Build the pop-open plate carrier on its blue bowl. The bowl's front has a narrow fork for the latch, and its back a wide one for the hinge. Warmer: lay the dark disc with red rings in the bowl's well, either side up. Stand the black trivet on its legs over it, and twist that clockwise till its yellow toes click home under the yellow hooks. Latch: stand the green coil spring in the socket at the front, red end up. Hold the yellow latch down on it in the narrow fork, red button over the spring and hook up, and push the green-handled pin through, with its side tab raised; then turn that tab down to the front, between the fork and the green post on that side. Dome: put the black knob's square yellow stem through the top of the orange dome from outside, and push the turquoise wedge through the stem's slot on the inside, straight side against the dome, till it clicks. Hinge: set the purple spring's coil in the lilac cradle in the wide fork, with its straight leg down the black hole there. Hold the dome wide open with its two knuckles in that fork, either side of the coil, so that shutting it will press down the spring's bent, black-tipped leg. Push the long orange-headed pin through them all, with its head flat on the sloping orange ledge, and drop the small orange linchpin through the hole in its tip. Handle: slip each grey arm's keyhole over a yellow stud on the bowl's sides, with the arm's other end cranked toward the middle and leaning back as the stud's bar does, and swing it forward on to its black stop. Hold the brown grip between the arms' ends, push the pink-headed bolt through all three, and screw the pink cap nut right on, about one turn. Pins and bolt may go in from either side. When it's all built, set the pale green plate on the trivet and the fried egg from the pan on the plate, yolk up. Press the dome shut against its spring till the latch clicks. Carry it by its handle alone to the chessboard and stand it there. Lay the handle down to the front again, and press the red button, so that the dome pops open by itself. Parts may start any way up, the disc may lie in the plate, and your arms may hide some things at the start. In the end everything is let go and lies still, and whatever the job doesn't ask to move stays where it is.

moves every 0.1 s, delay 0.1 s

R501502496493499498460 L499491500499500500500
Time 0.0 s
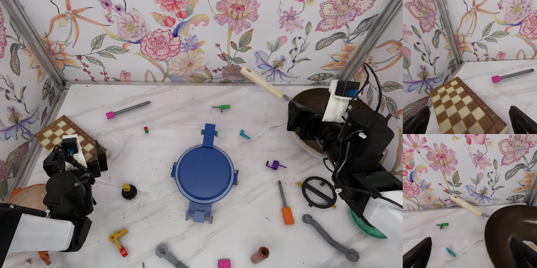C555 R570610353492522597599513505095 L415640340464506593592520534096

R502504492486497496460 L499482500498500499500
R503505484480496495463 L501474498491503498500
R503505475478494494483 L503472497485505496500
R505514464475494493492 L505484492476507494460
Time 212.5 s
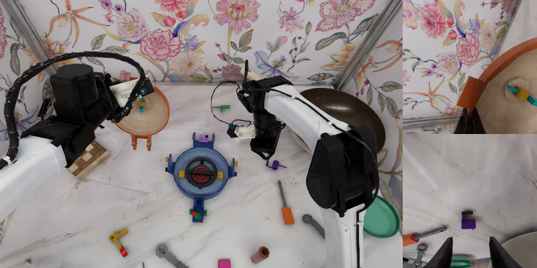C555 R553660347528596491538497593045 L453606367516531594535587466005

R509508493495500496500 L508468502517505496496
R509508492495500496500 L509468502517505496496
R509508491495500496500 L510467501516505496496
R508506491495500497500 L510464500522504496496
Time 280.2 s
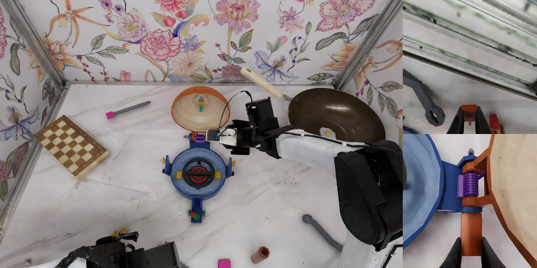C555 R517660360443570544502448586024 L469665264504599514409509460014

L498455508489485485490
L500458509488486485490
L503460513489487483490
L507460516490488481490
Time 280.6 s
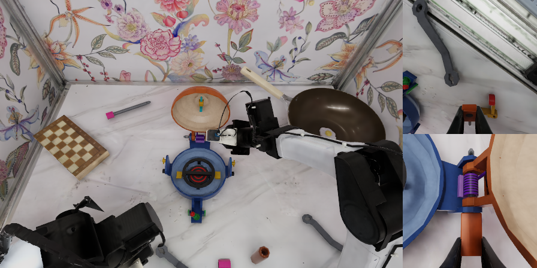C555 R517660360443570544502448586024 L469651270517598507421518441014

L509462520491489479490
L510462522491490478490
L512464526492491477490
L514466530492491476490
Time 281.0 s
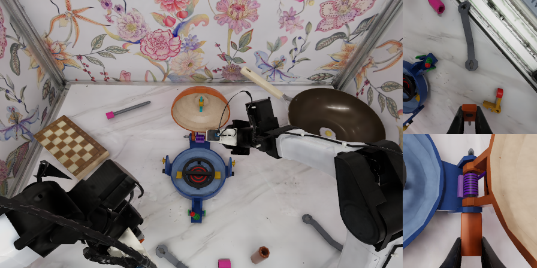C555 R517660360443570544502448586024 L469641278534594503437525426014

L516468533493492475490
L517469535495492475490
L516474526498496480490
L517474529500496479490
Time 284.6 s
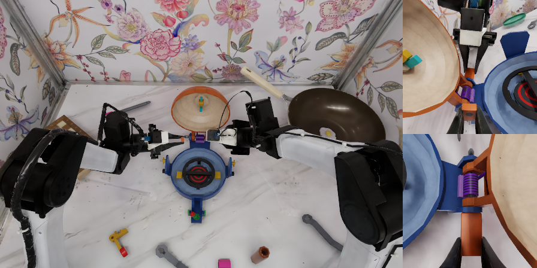C555 R517660360443570544502448586024 L489652352598511519512546412014

L508495510504499499490
L505496508503499499490
L503496506503499499490
L503495506503499499490
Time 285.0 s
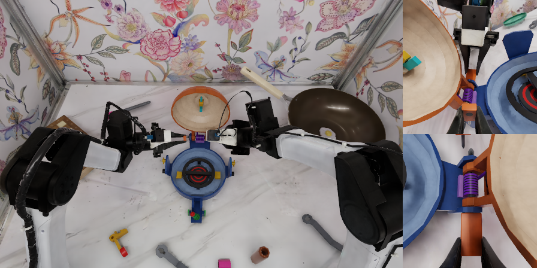C555 R517660360443570544502448586024 L490652353598511519511547412014

L503495506503499499490
L503495506503499499490
L503495506503499499490
L503495504
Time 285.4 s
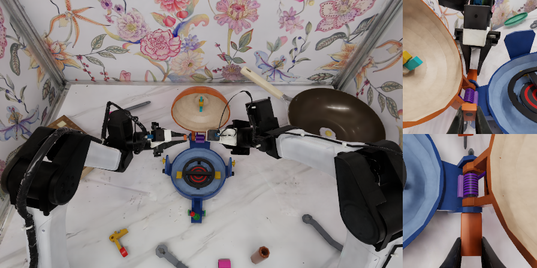C555 R517660360443570544502448586024 L490651354598510519512548413014

L501497502
hold
hold
hold
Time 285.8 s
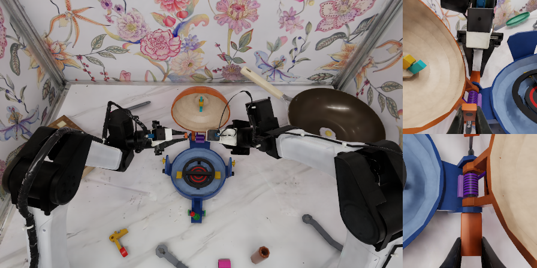C555 R517660360443570544502448586024 L491651354598510520513549414014

hold
L498500501500501499490
L497499502500502497490
L497501503500501498490
L498503502
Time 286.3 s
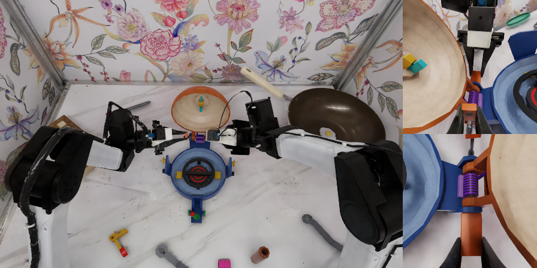C555 R517660360443570544502448586024 L491651355598508520513549414014

L497502501
L497501501
L497501501
L497501501
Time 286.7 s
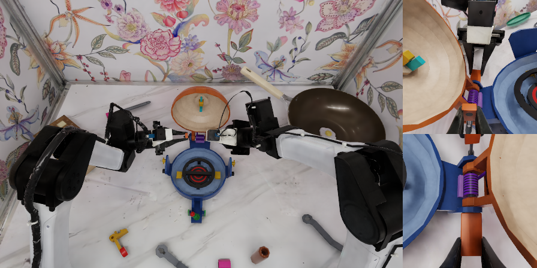C555 R517660360443570544502448586024 L491652355598508520513549414014

L497501502
L497502501
L497502501
L497503502
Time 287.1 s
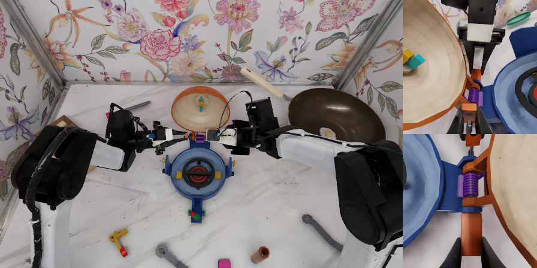C555 R517660360443570544502448586024 L491653356598508520513549414014

L497503502
L498504502
L498504502
L498504503
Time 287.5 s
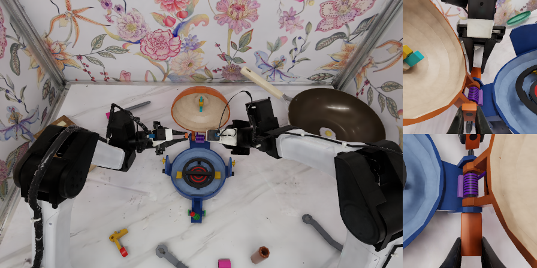C555 R517660360443570544502448586024 L491654357598508519513549414014

L498504503
L498504503
L498503502
L498503501500500500490
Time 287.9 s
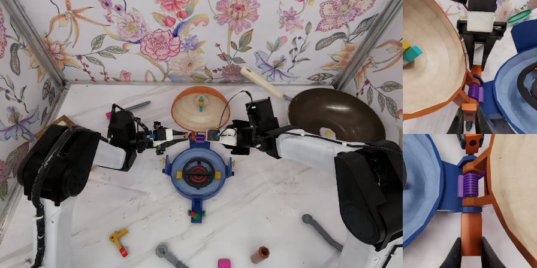C555 R517660360443570544502448586024 L491655357598508519513549414014

L498502501
L498501500
L498501500
L498501500
L498501500
L498501500
L498501500
L498500500
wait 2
R500500500501500500514 L499500500500501500514
R500500500501500500510 L499500500500501500511
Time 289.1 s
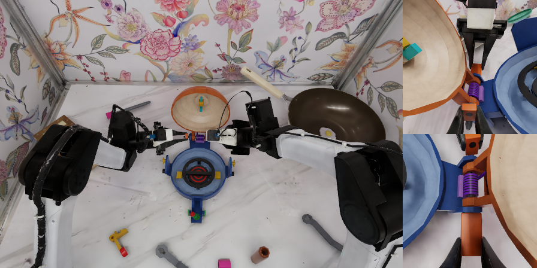C555 R517660360444570544502448585024 L491656358598508519513549414015

R500500500501500500508 L499500500500501501509
hold
R498498499 L502501499
R498499499 L502499499
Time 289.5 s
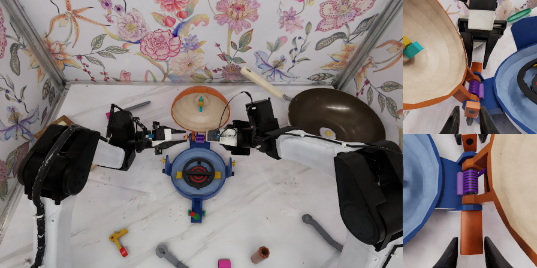C555 R517661361445570545502447585033 L490656358598508519513549414025

R498499499 L502498499
R498499499 L502498499
R499499499 L502497499
L494496498
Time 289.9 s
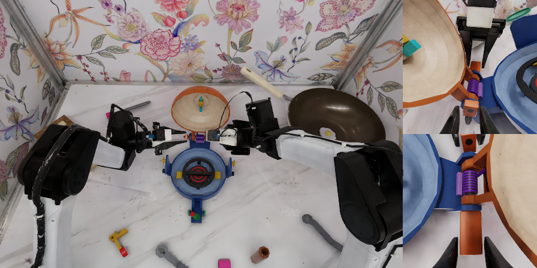C555 R517661361445570545503447585033 L490657358598509519512548413025

L486496497
R498499499 L477495495499499501500
L468494494497497503500
L466492490493495509511
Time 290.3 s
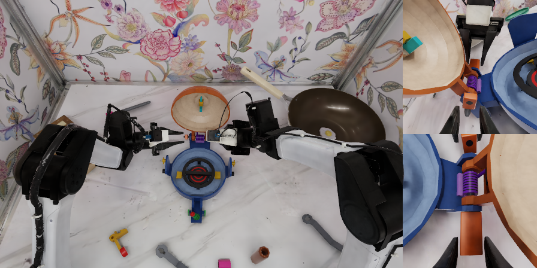C555 R517661361444570545502447585033 L486658358598510519512547413025

L469490488491493513511
L473492482488492517506
L474501477484490519500
L474510472480489521500
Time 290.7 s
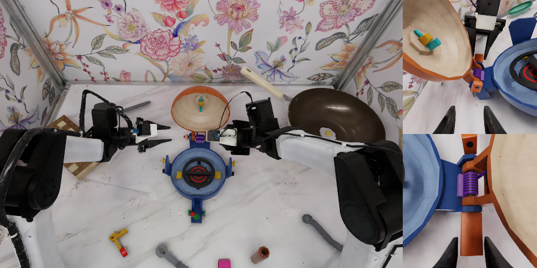C555 R517661361444570545502447585033 L477651356595521525513545412035

L473514468478488522500
R508497498 L475512464478489522500
R516493497 L477509461479489522500
R524491494 L478507459480489522500
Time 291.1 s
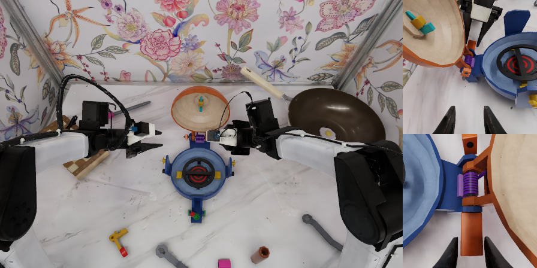C555 R517660360443569544502447585033 L471649349586543529515534407035

R530490493 L479507457480488523500
R527480490499504499500 L481507457480489522500
R522472486497506499500 L483507457481489521500
R515471486497506499500 L486509463483491517500
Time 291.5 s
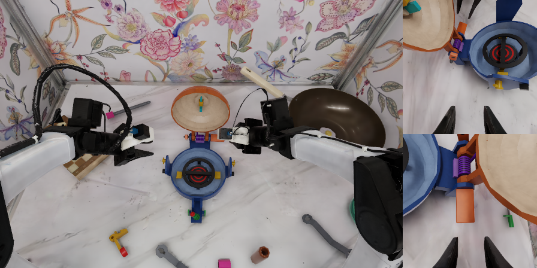C555 R526655360444569547504446584033 L466647340572563530519524405035

R509472480495510499500 L486509466484491515500
R505478473493513498500 L487509467484490514500
R503479467492515497500 L487506466485490514500
R502488473493512497500 L490504473489492511500
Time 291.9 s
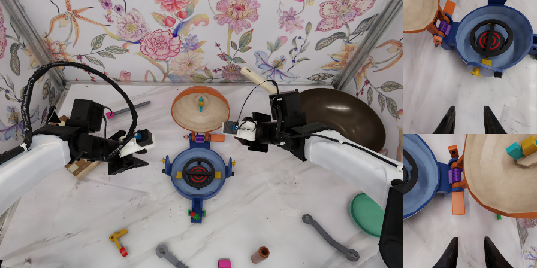C555 R527642353447568551511446584033 L464648331558577525523515404035

R500492473493514498492 L490504473489492511500
R500498469492515497492 L489505472488492512500
R497498462492517497495 L489504469487491514500
R499496472494514498500 L491502476490492510500
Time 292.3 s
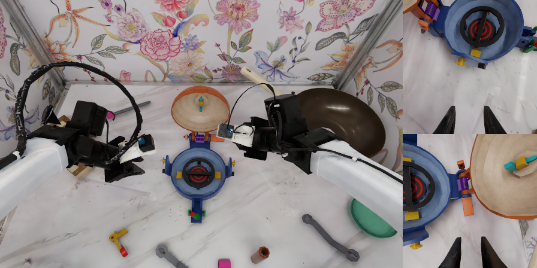C555 R523637343452571552517450585025 L462648324549585521526508404035

R499496474496515498500 L491501477491492511500
R498500472495516497500 L490500477491491512500
R495502464494517497500 L490499473490491513500
R497500474496513498500 L491497480493492510500
